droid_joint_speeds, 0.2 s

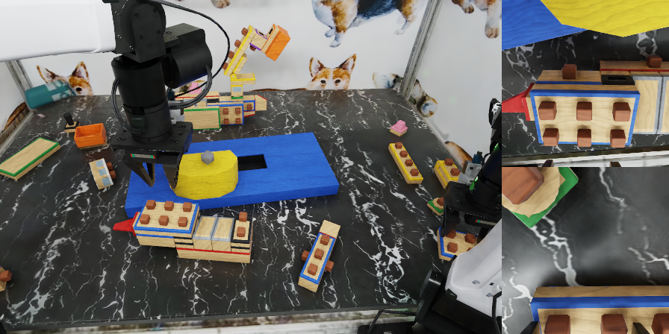R joints -39 82 45 -54 -2 -13, 169 -435 29, -1 1 -100, -39 -92 -1, 56. L joints -44 100 91 -82 1 -36, 217 84 149, -3 0 -100, -14 -99 0, 33. Camera -158 -35 505, 74 -4 -67, -6 -100 0

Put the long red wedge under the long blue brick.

[0.01, 0.03, 0.02, -0.06, 0.00, 0.01, 0.43, 0.00, 0.00, 0.00, 0.00, 0.00, 0.00, 0.63]
